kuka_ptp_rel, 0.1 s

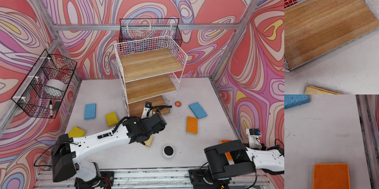R joints -88 63 42 -64 -48 -84, 132 -467 131, 75 -4 -66, -4 -100 1, 91. L joints -65 86 71 -46 -35 -44, 241 21 189, 69 -12 -71, -19 -98 -1, 91. Camera -107 51 857, 62 -1 -78, -2 -100 0

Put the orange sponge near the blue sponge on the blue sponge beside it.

R: PTP_REL {A1 -0.35, A2 0.89, A3 -0.88, A4 1.54, A5 -0.22, A6 -1.09}
L: PTP_REL {A1 -0.65, A2 1.84, A3 0.93, A4 0.76, A5 -0.67, A6 -0.47}
